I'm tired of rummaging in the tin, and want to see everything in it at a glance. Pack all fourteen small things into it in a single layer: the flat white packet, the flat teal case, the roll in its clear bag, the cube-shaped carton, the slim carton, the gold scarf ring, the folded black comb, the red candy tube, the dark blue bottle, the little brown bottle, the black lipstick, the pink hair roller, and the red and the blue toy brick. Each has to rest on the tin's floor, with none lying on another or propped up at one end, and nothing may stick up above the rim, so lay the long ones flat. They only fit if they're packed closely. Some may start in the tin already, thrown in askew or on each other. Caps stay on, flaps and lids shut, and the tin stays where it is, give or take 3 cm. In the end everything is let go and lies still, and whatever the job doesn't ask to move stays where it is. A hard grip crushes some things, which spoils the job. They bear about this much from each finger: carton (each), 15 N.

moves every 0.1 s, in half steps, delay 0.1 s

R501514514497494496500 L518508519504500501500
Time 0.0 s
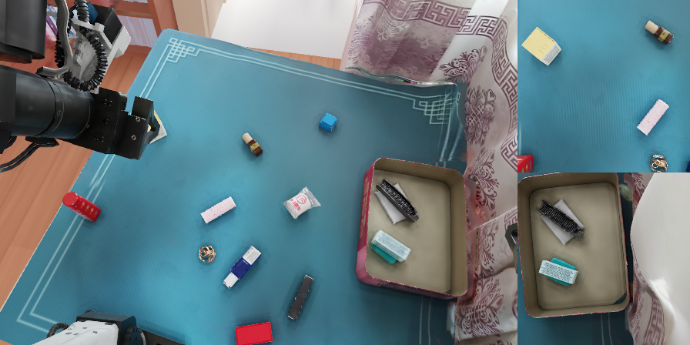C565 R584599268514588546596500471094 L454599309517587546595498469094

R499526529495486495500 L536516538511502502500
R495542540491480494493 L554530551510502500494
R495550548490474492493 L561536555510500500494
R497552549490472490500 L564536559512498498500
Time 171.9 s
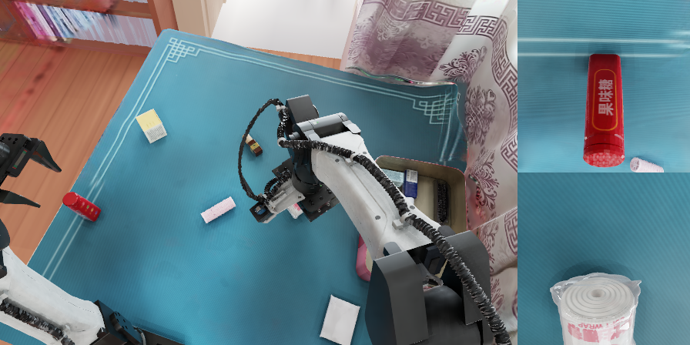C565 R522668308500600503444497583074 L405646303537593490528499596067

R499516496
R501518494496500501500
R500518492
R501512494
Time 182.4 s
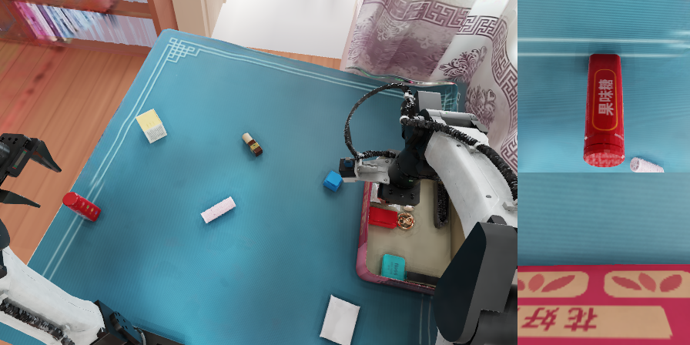C565 R566670311501600501522499598037 L405646303537593490528499596067

R500498500500500500509
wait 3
R500478500
R500456500
R499424496
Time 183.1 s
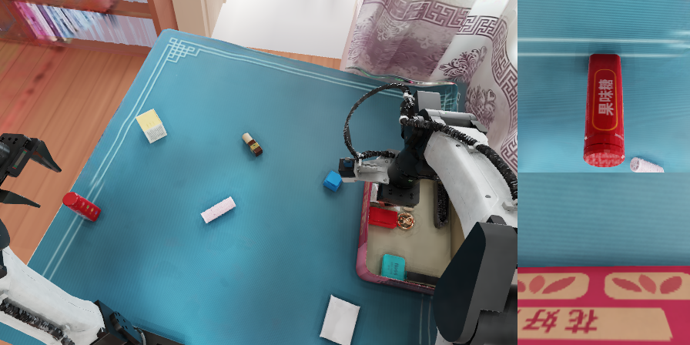C565 R566670311501600501522499598048 L405646303537593490528499596067

R498398490496500501500
R483378487498496500500
R467366486500492500500
R438396475498484500500
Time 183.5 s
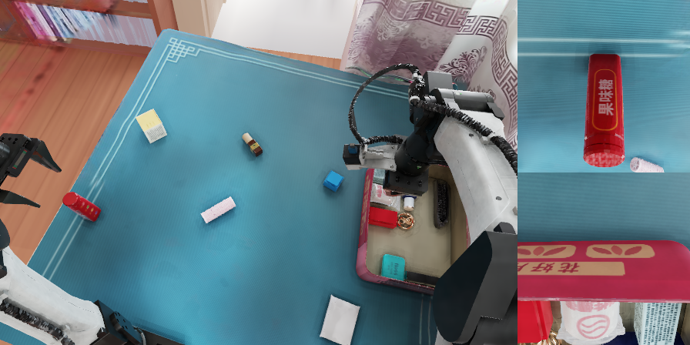C565 R565659314501600503521497598048 L405646303537593490528499596067

R418422467496480499500
R409446460494478499500
R439456467496484499500
R444458474498486500500
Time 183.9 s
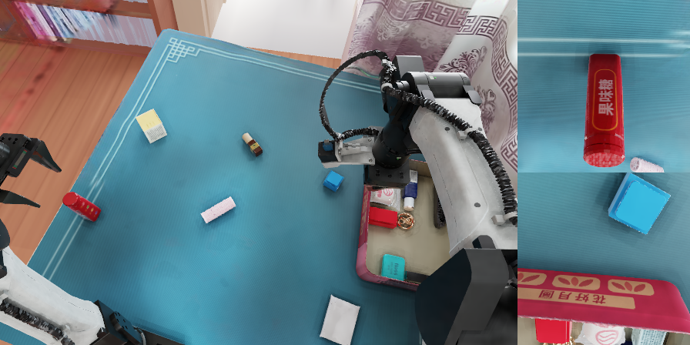C565 R552652312501600501508499600048 L405646303537593490528499596067

R442458474500484500500
R428458477502482500500
R441458481504486499500
R437460479504484499500
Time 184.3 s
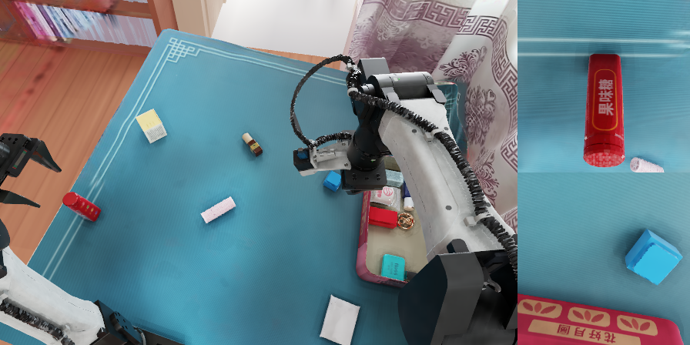C565 R541652311501600499499501600048 L405646303537593490528499596067

R439460479504484499500
R429462479502482500500
R448462481504488499500
R442464483502486500500
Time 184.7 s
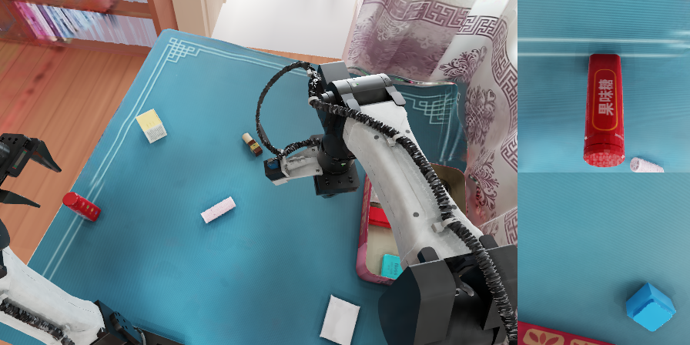C565 R529652309501600499487501599048 L405646303537593490528499596067

R442470483500486500500
R430472483500482500500
R448482483498488498500
R443496480493486497500
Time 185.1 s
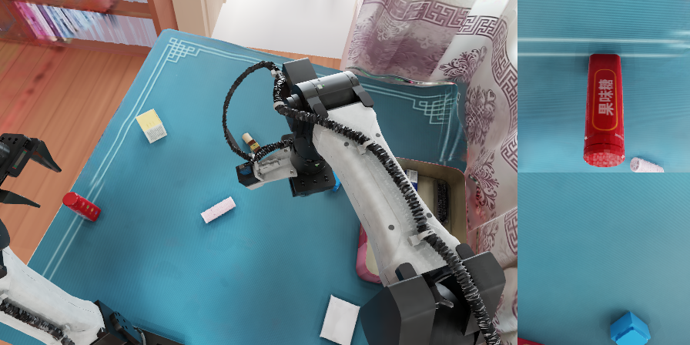C565 R518648308500600503477497597048 L405646303537593490528499596067

R442504483493486497500
R430504485493482497500
R448502485495486497500
R442500487498486498500
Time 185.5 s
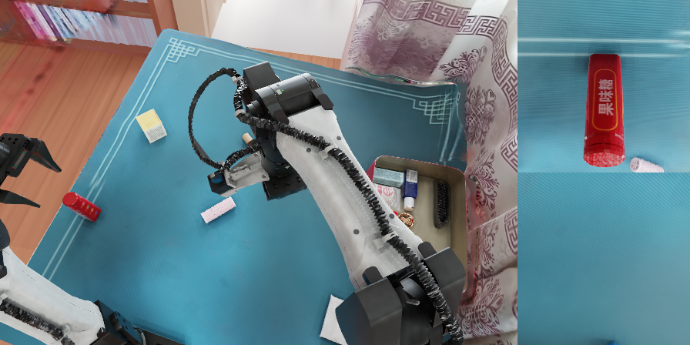C565 R506648307499600503467497594048 L405646303537593490528499596067

R443502488500486500500
R428502495504482501500
R442504493502484502500
R444506494504486501508
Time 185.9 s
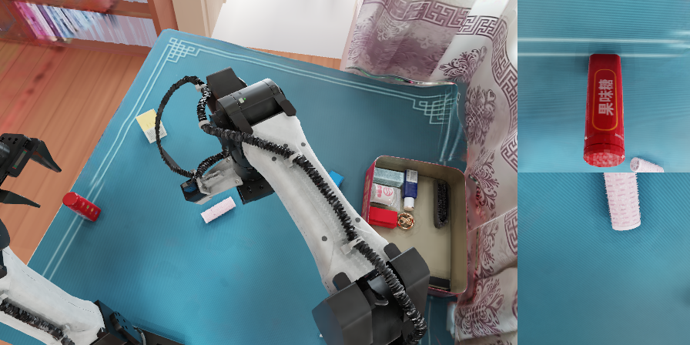C565 R495649306498600505459494591048 L405646303537593490528499596067

R455506496505486503508
R456506502507488505500
R457506508509488504500
R457506510509490506500
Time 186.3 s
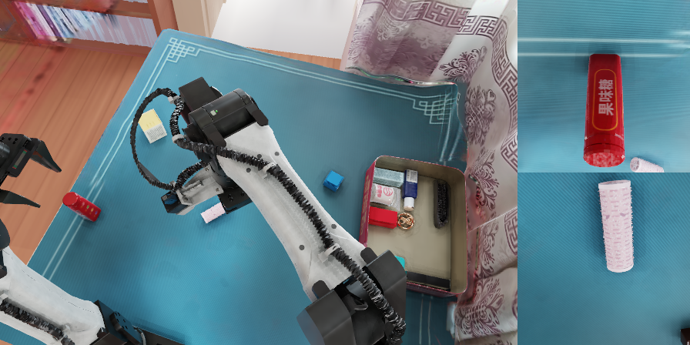C565 R488650304497600506453493588055 L405646303537593490528499596067

R468506512507492505500
R476506513507494503500
R482508512505496503500
R481510510504496501500
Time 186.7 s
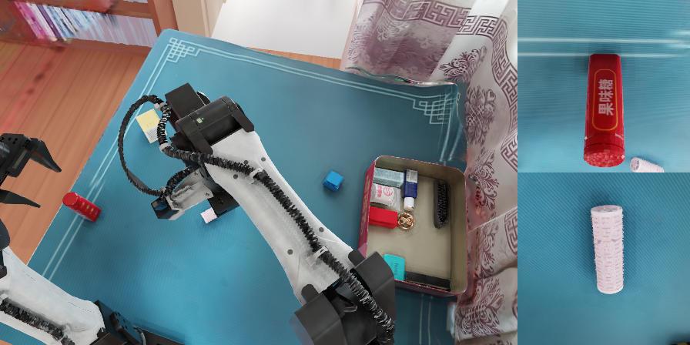C565 R484651303496600507449492586055 L405646303537593490528499596067

R479512506502494502500
R478516504502494502500
R481512506502494502500
R485506509
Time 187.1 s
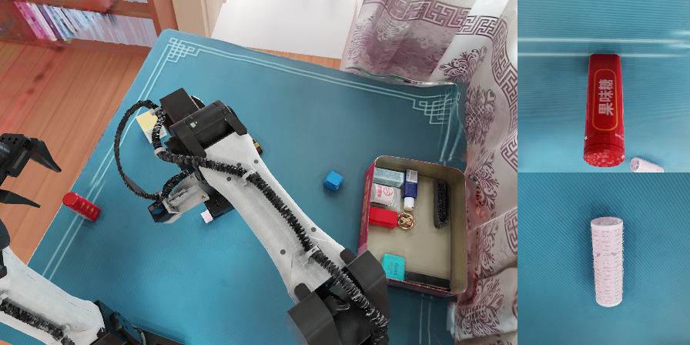C565 R482653303496600507448492585055 L405646303537593490528499596067

R489504508
R492502510
R492500510
R492500510
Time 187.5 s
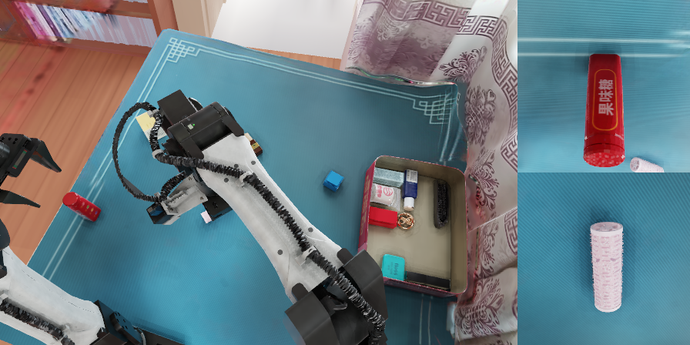C565 R481654303496600507447492584055 L405646303537593490528499596067

R494500509
R495500507
R497498505
hold
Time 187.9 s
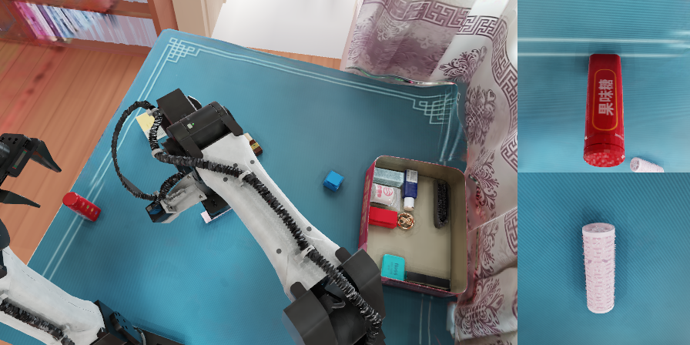C565 R480654304495600508446491584055 L405646303537593490528499596067

hold
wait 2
R500518500498500498500 L508512499498500490500
R498536500495500497500 L514526499497498482500
R496562501493500495500 L522550498492500471500
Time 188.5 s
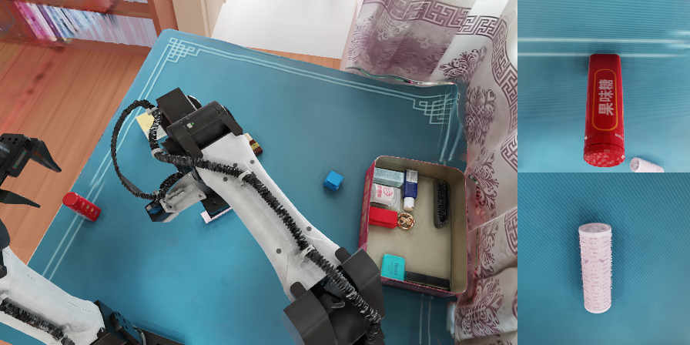C565 R480654304495600508446490584055 L405646303537592490528499596067

R496576499491500494500 L528568495491500463500
R497564496491500494500 L524560496492500467500
R499556494491500494500 L520552498497498474500
R501546494493500495500 L517542503503498481500
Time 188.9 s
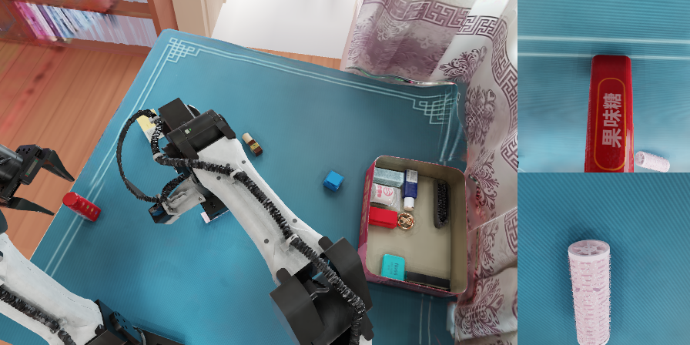C565 R479665305498600504446495584055 L408654302549585484528502596067

R499536496 L517544503503498483500
R501530496 L509546506503498485500
R503528493 L502542512506498491500
R506530487495500497500 L501538514509498492500
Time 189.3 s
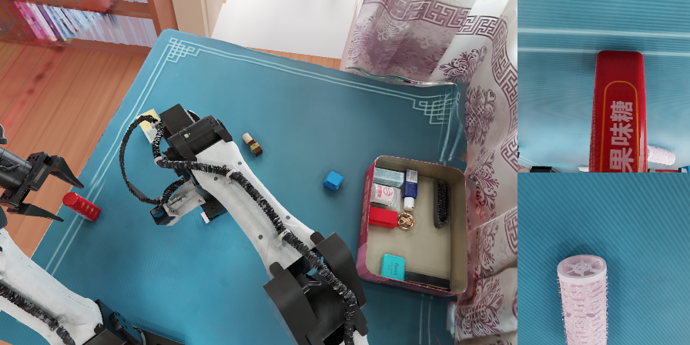C565 R478668306498600504446495584055 L411658300555581480529504596067

R508526486495500497500 L501538514509498494500
R509528484493500495500 L501540514509498496500
R510522486493500495500 L501542514507498497500
R508520486495500497500 L499544516510498498500
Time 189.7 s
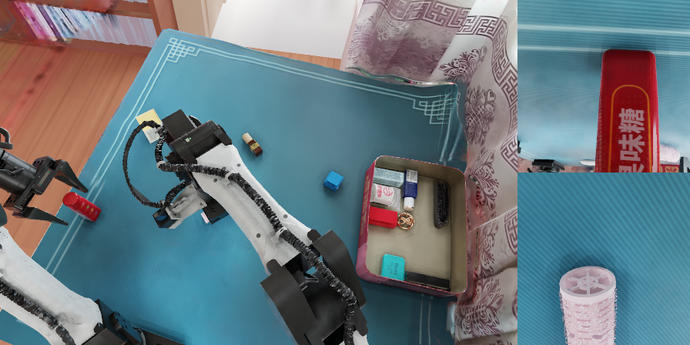C565 R479671305498600504446496584055 L412659298558579478529505596067

R508520486495500497500 L496542519512498500500
R509520484493500495500 L492538524513498502500
R508512486495500497500 L489536529515498503500
R506510489 L487534529515498503500
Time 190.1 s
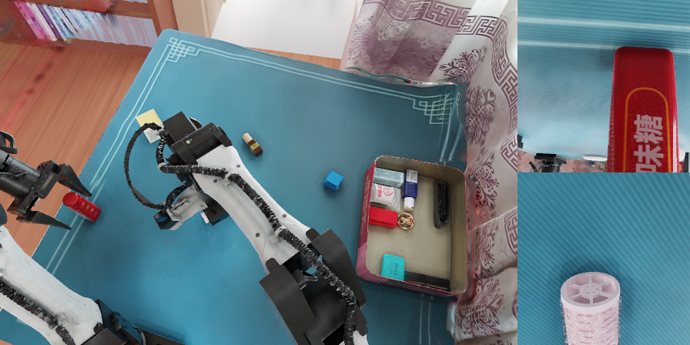C565 R479672305499600503446497584055 L414660297559577476529507595067

R508510488 L487534529517498503500
R508510486495500497500 L487534529517498503500
R506508489 L485532529515498505500
R503502493 L483530528516498507500
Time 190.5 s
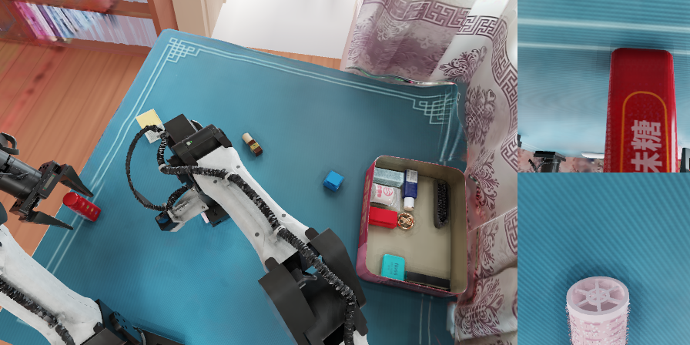C565 R479674304500600502446498584055 L414661297561576477529506595067

R502498498 L483524526516498509500
R502498498 L484520521512498510500
R502496498 L487514515510498508500
R500494500 L488508510507500507500
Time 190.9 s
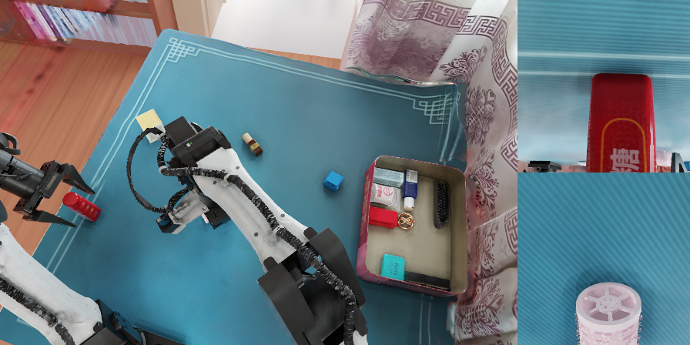C565 R480674303500600501446499584055 L413664299560578481528502596067

R500494500 L493502505
R498492502 L496498503
R498492502
R498492502
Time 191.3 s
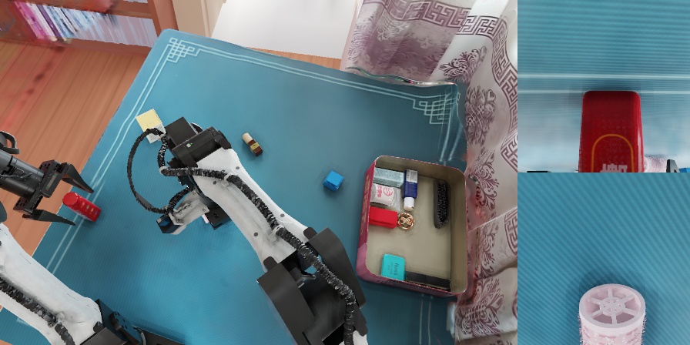C565 R480674303500600501446500584055 L412665300558579483528500596067

R498492502
R498492502
R498492502
R498494502
R498494502
R498494502
R498494502
R498494502
R498494502
R498494502
R498494502500500500461 L500496500500500500460
R498494502500500500461 L500496500500500500460
R500496500500500500480 L500496500500500500473
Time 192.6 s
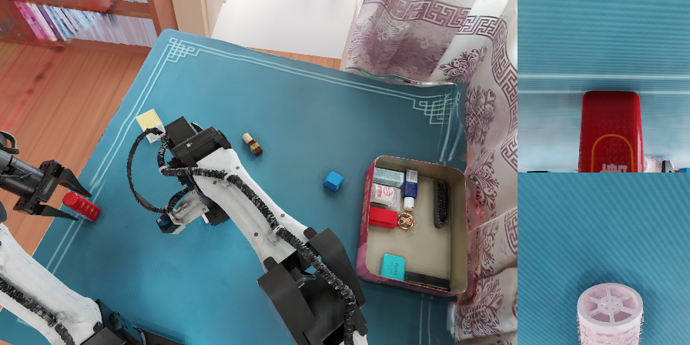C565 R479674304500600502446499584030 L412665300558579483528500596038

R505502495498500498493 L500496500500500500491
R507506493495500497493 L500498500500500500492
R507506493495500497493 L500498500500500500493
R505506493 L500498500500500500493
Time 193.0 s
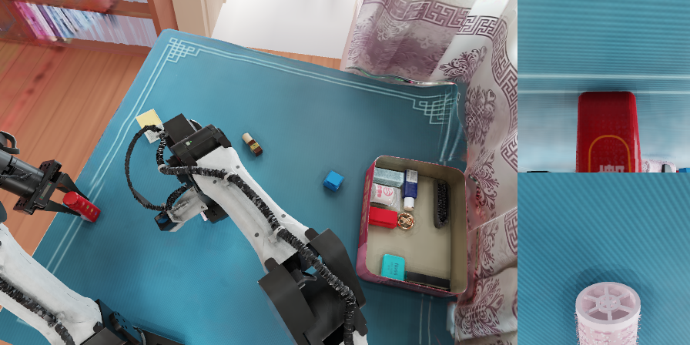C565 R479673304499600502446498584024 L412665300558579483528500596028

R503484495498500498490 L497480505502500502490
R502464498 L492464512505500505490
R504434499503504504504 L505442513513502504490
R510416498505506505500 L520426510519504503490
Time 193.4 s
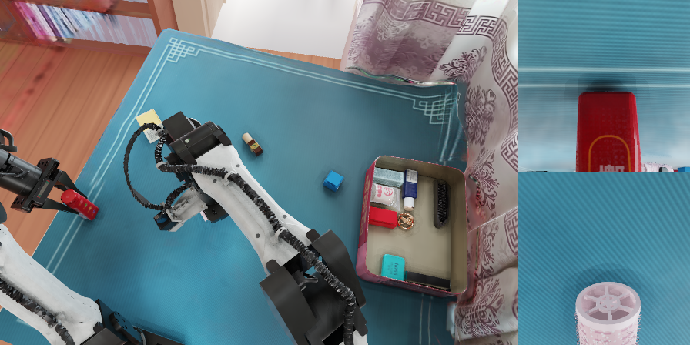C565 R479669304499600503446497584023 L411662302557581485528498596028

R531412490502520502490 L551434500524512497490
R545402491502534502490 L575450498531518494490
R540418496503532504504 L572476494523516492490
R556436495500540502500 L573494500529518492490
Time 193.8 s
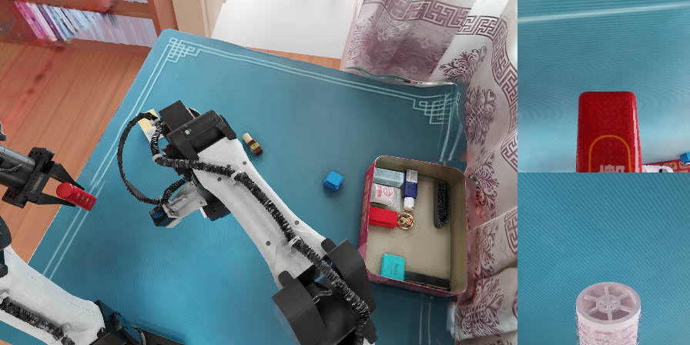C565 R482660302499600502451497587023 L417652301554584491534488593028

R568454491498546498490 L569502511538520497490
R578468483496554499490 L580506511547524501490
R580476483496556499504 L583502521554526504490
R577482485498558500500 L580506525556526506490
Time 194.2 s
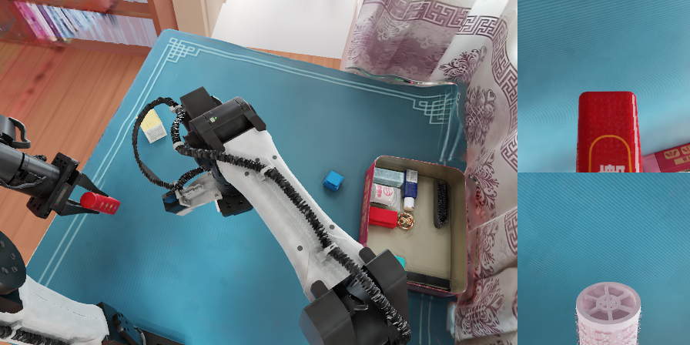C565 R491652300500600501470499595023 L430650297554584496544476586028

R570484495503558504500 L577508530556526506490
R567488497505558503490 L577510532556524506490
R564490502509558504490 L578508534558524507490
R564494504509558504504 L578506534558522507490
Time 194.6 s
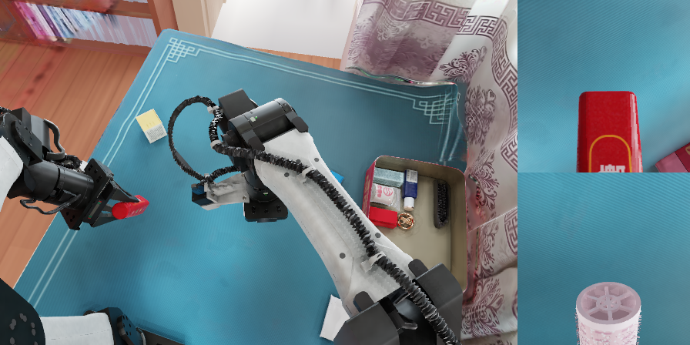C565 R504650296503600497497503600023 L444650295551586506558460571028

R564496504509558504500 L578504538556520508490
R564498506511560504500 L579502540555518510490
R564500504511558504490 L580500544555516510490
R564500504511558504490 L576498545555514512490
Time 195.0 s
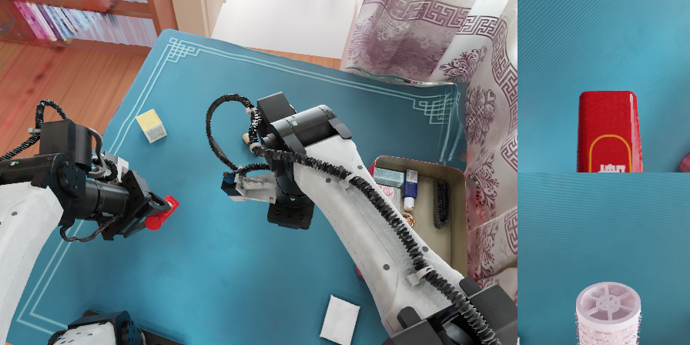C565 R516649293503600497524503597023 L458651293548586518571450549028

R564498506511558504504 L572496547556510514490
R566498506511558504500 L572494549556508516490
R568500503509558502490 L575490551558506515490
R567500501509558502490 L577486552558504513490
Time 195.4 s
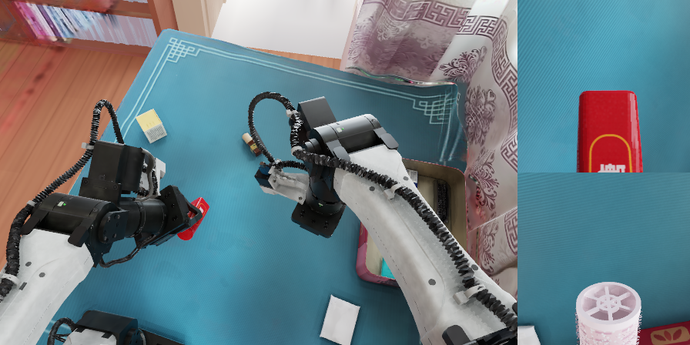C565 R527649290502600497550502587024 L472652291545585527581448526028

R565502500509556502504 L579482552559502513490
R565502500509556502500 L583478553559502511490
R567502499509556502490 L585474551559502509490
R567502501510556500490 L587472551559502509490
